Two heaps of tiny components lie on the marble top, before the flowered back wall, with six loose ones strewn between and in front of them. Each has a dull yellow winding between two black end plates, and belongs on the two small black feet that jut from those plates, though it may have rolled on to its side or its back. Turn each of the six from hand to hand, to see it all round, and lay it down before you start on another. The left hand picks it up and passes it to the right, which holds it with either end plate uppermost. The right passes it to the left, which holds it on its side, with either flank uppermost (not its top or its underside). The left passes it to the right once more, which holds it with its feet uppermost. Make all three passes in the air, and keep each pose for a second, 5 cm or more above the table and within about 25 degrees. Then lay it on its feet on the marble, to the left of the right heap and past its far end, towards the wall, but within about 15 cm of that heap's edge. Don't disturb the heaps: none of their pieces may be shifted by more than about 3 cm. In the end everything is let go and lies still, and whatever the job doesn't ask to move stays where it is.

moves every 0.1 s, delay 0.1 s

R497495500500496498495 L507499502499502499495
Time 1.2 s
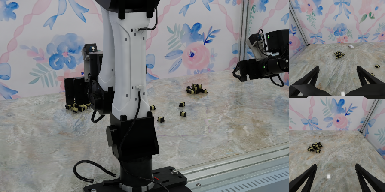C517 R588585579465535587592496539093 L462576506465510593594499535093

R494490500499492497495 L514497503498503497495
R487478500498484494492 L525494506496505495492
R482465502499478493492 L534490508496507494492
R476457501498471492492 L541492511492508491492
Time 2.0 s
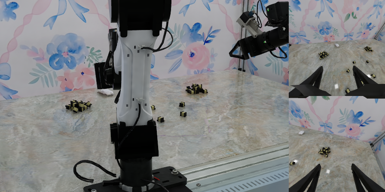C517 R579565584439543566569489571072 L487567513488523597599492515071

R477486479485465497492 L554507506468506494492
R483499479485473498492 L549510503465504498492
R488503480487480499492 L546512500464503501492
R494504482491487500492 L538516497465502504492
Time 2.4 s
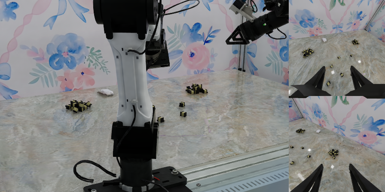C517 R574559582425550544548496587060 L507563519500547588599490505059

R496501487494492500492 L532515494468501506492
R498499492497495501492 L522514491474499507492
R498497496498496501492 L516511491479498507492
R498496498499497501492 L505509490486497505492
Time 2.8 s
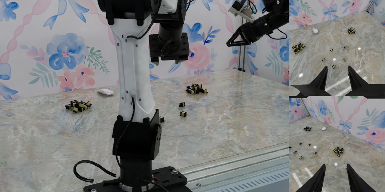C517 R573561579424552538544500590050 L518564521501566575600496502049

R498496499500497501492 L498506492491497504492
R499497499500498501492 L495503493495497503492
R499498499500498501492 L496500497498498502492
R500499499500499500494 L497497500500498501495
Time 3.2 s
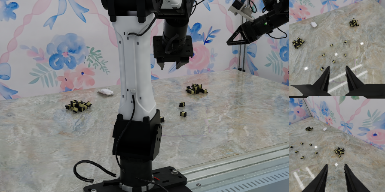C517 R573560579422552536542501591037 L519567518498574568600500503036

L498496501
L499496501
L499497501
hold
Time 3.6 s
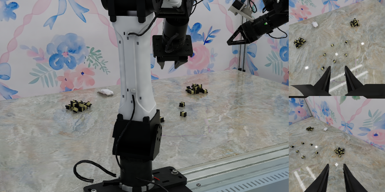C517 R573560579422552535541501591034 L518566518497573568600500505034

hold
hold
hold
L504506508498504500500
L506511517497508500500
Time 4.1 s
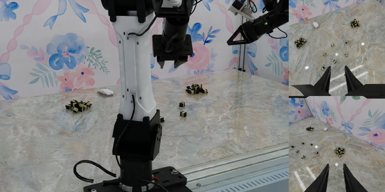C517 R573560579422552535541501591034 L518566518496573568600500505034

L511520532496517500500
L516527542495524500500
L518530553498531499500
L523529558501536497500
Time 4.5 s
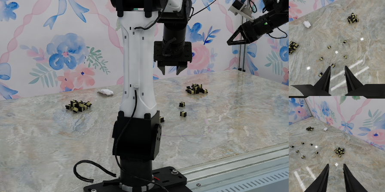C517 R573560579422552535541501591034 L521576529505579561599501489034

L525529557505537496500
L526528554508537495500
L525528544509531495500
L522528536510526496500
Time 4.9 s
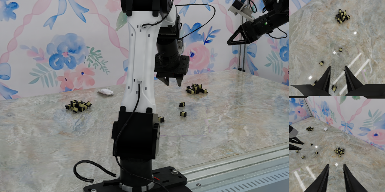C517 R573560579422552535541501591034 L526589546525579556592499461034

L517524524509518496500
L513521518508512497500
L508513514507507497500
L505509511505505497500
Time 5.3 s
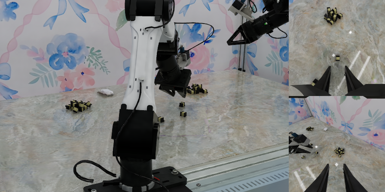C517 R573560579422552535541501591034 L530598551533576556587499450034

L504505507504504497500
L503503505503504497500
L503501503503504498500
L502502502502503498500
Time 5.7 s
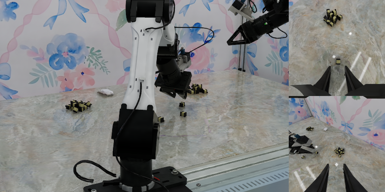C517 R573560579422552535541501591034 L531599552534575557586500449034

L502503502501503498500
L502503501501503498500
L501503501501503498500
L500502500
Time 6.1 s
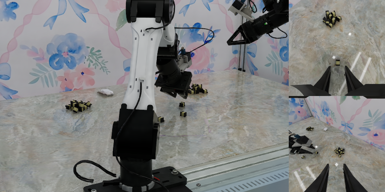C517 R573560579422552535541501591034 L531599552535574557585499448034

L499502500
L499503499
L500504497
L499504497
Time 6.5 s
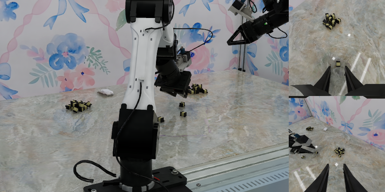C517 R573560579422552535542501591034 L531598553537572558585499447034

L499503497
L499502498
hold
hold
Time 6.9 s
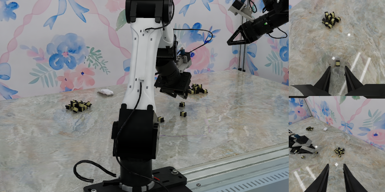C517 R573560579422552535542500591034 L531599553537573557585499447034

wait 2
L500502500
L500504501
L501509501
L501513502
L502514502
L502513503
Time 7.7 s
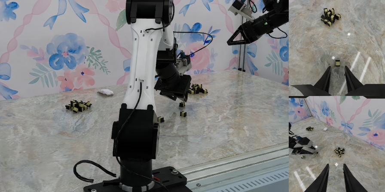C517 R573560579422552535542500591034 L531603552537574556585498447034

L502510504
L503507504
L502503503
L502500503
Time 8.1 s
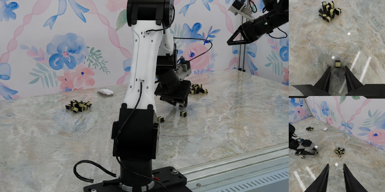C517 R573560579422552535542500591034 L531606552537574556585498447034

L502499503501499500495
L502499502501499500495
L502499502500499501492
L501499502500499501492
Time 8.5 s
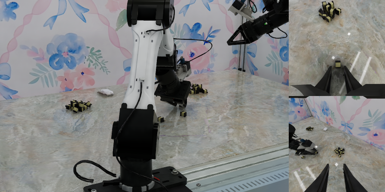C517 R573560579422552535542500591034 L531606553537574557585498447027

L500499502500499501492
L499498502500499500492
L500497502500499500492
L500497502500500500492
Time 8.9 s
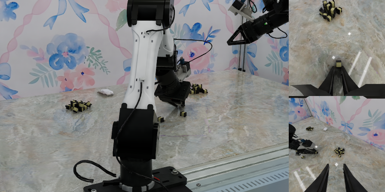C517 R573560579422552535542500591034 L531607553536574557585499447015

L501497502501500500494
L501498501500500500495
L500500500500500500495
L501500500500500500495
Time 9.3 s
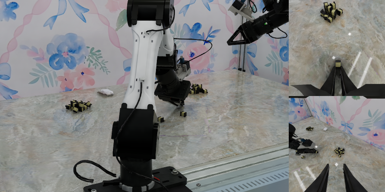C517 R573560579422552535542500591034 L531606553536574557585499448012

L501500500500500500506
hold
hold
hold
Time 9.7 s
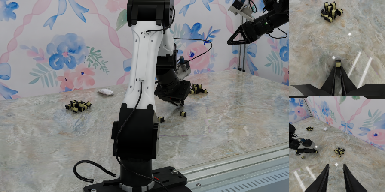C517 R573560579422552535542500591034 L531606553536574557585499448012

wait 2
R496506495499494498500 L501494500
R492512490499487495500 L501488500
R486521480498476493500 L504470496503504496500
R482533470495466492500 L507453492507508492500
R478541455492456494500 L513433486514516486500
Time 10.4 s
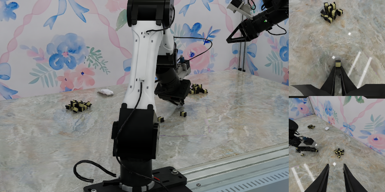C517 R571559578421555527528494596034 L532604553538574556585497447012

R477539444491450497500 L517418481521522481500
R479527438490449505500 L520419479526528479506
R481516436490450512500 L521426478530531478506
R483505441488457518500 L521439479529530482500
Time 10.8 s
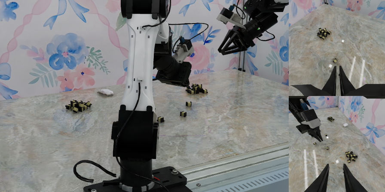C517 R563567568419557488481495598034 L536584548561554558572494430006

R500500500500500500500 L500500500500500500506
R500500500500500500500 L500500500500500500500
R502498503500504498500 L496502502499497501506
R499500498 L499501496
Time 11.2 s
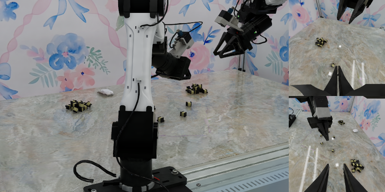C517 R561566566418554481471489595034 L537581548566548558568495427001

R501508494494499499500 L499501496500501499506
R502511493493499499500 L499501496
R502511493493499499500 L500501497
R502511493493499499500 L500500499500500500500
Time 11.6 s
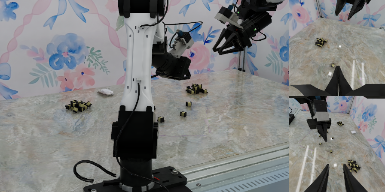C517 R561565567418554481471488595034 L537581548566548558568495427000

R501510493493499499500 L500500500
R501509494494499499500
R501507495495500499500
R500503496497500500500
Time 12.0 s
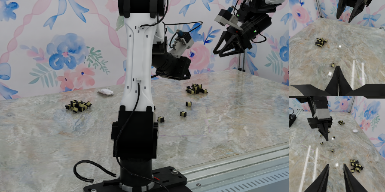C517 R561568565419555479470493595034 L537581548566548558568495427000

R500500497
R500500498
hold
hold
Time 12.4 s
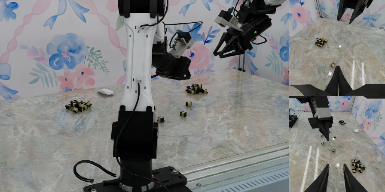C517 R561568565419554478470494595034 L537581548566548558568495427000

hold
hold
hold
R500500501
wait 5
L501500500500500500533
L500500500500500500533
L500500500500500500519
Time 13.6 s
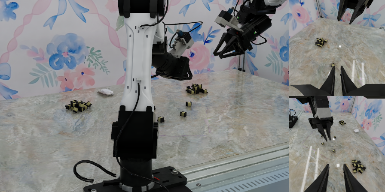C517 R561568565419554478470494595034 L537581548566548558568495427032

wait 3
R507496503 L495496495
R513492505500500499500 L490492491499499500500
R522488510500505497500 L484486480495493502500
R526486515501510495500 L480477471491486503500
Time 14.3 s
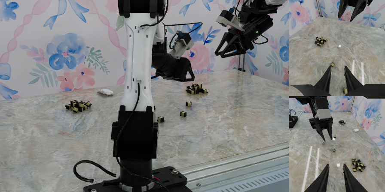C517 R563567566419554478471495596034 L536583547566550557568493427032

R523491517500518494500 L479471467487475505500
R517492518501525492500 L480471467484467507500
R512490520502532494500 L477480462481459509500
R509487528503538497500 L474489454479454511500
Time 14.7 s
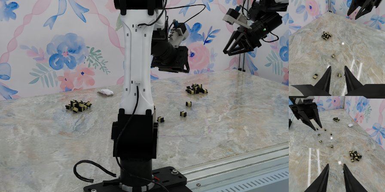C517 R570567569419558492491501600034 L532572537547560565585490448032

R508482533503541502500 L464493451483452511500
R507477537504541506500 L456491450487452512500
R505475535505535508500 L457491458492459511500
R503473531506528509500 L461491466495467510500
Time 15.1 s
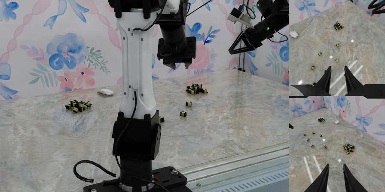C517 R573565573421558519527505596034 L526567524515571568599493486032

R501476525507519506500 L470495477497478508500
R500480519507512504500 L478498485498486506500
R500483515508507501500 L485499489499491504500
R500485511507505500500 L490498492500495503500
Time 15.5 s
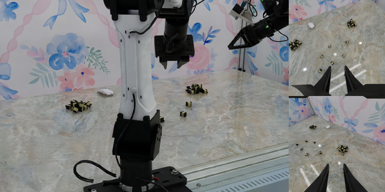C517 R573563577421554530539507592034 L520567520500574568600498502032

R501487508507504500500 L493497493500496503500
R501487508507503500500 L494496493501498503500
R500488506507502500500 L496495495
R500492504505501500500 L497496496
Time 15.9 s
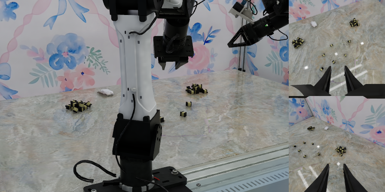C517 R573561578422552534541503591034 L519567519497573568600500505032

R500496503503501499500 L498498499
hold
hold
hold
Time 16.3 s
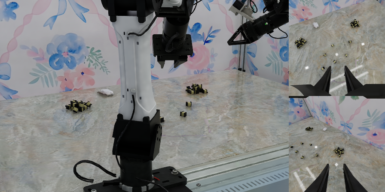C517 R573560579423552536543500591034 L518566518496573568600500505032

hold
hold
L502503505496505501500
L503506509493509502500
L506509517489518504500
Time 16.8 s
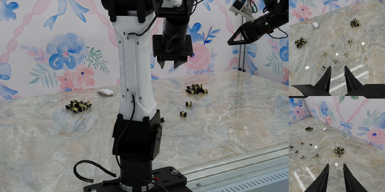C517 R573560579423552536543500590034 L519567518497575566600502502032

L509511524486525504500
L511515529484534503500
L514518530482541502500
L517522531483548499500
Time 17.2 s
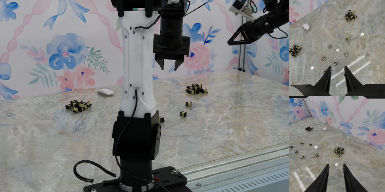C517 R573560579423552536543501590034 L520570528508583555597505478032

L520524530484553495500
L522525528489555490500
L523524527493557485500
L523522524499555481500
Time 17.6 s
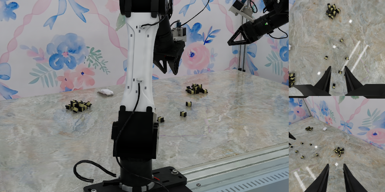C517 R573560579423552536543501591034 L523578542532588534577497436032

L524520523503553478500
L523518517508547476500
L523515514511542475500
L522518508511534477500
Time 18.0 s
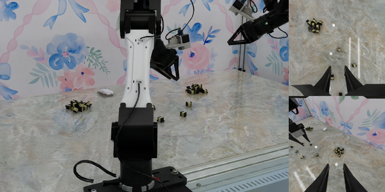C517 R573560579423552536542500591034 L527585553558579518540492409032

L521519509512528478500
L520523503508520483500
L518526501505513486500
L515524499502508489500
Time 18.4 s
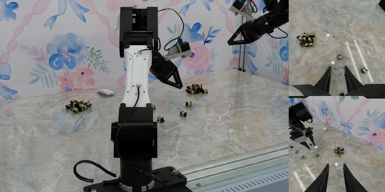C517 R573560579423552536542500591034 L531593556571569511518497402032

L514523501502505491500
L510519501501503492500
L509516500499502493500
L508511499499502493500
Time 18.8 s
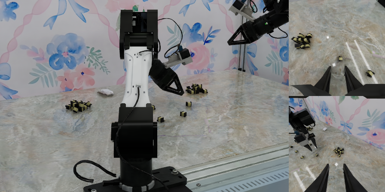C517 R573560579423552536542500591034 L532597556573568512517500401032

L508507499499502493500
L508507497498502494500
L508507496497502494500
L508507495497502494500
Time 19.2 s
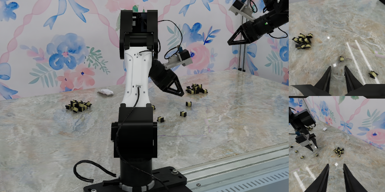C517 R573560579423552536542500591034 L532597557573567513516501401032

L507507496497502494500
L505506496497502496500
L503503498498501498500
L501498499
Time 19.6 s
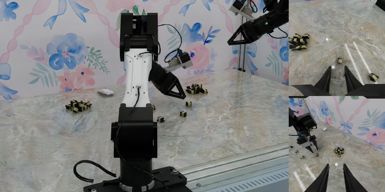C517 R573560579423552536542500591034 L534601556576564509515497401032

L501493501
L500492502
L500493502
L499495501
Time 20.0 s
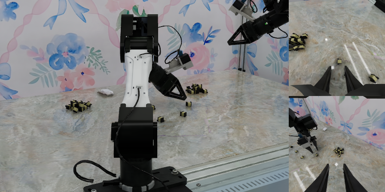C517 R573560579423552536542500591034 L534600556577563509515497401032

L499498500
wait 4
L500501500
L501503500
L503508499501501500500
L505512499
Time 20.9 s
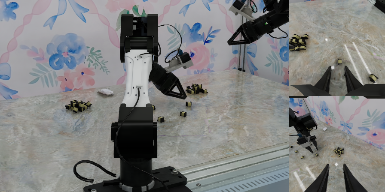C517 R573560579423552536542500591034 L534600556577563509515497401032

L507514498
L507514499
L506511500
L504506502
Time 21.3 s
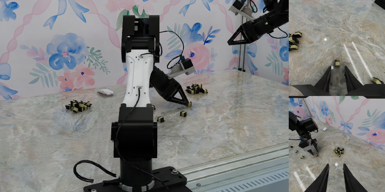C517 R573560579423552536542500591034 L536606554577564507513496401032

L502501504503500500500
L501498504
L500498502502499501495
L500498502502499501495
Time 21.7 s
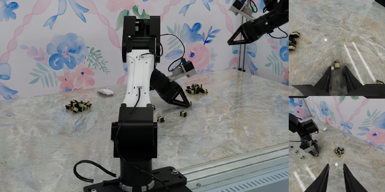C517 R573560579423552536542500591034 L537606554577563508512497401031

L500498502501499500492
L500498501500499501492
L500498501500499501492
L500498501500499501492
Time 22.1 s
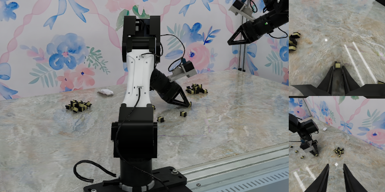C517 R573560579423552536542500591034 L537606554577563508513498401020

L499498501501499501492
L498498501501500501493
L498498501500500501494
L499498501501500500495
